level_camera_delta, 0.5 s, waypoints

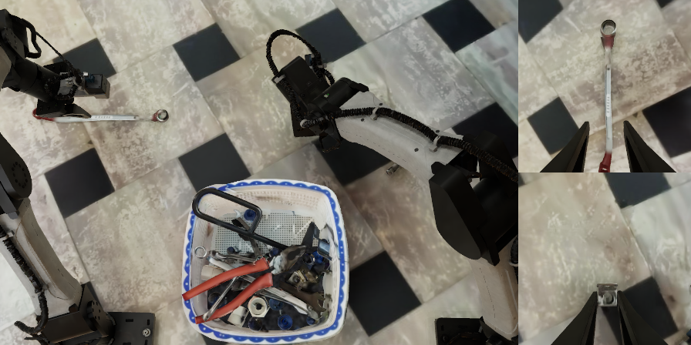R 64 831 425, 2 89 45, 99 -7 8, 27. L -407 808 457, 35 93 11, -3 13 -99, 44. Camera 884, -6 94 35, 100 6 0

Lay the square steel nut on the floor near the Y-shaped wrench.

R603472335504471509473 L500500500500500500501
